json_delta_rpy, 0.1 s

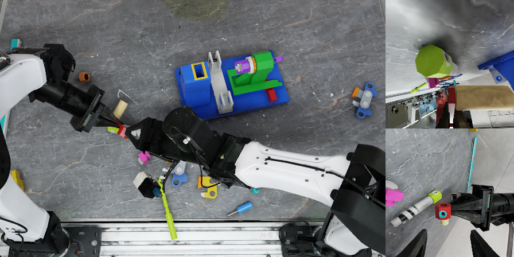R 220 113 116, 32 79 -53, 5 54 84, 55. L 267 175 71, -21 -71 -67, 82 -51 27, 6. Camera 3 6 815, 32 -1 -95, -1 -100 1

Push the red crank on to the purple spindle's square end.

{"right": {"position": {"x": 0.2, "y": 0.2, "z": -0.5}}, "left": {"grip": 0.00}}
